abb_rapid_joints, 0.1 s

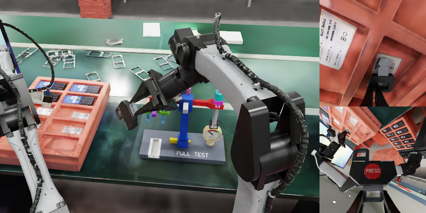R joints 25 95 95 -70 -51 78, 261 67 282, -14 80 -59, -73 -49 -49, 30. L joints 37 143 137 -85 1 103, 382 484 85, 0 -2 -100, -92 -40 1, 6. Camera -262 -45 730, 76 8 -64, 10 -99 0
T_ROB_R: MoveAbsJ [25.0,95.2,94.6,-69.6,-51.3,77.8], vmax, fine, tool0;
T_ROB_R: g_MoveTo 29.5;
T_ROB_L: MoveAbsJ [36.5,142.5,137.0,-85.4,0.6,103.2], vmax, fine, tool0;
T_ROB_L: g_MoveTo 5.6;

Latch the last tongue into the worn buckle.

T_ROB_R: g_MoveTo 0.0;
T_ROB_L: MoveAbsJ [36.5,141.0,140.6,-90.4,0.2,103.1], vmax, fine, tool0;
T_ROB_L: g_MoveTo 0.0;
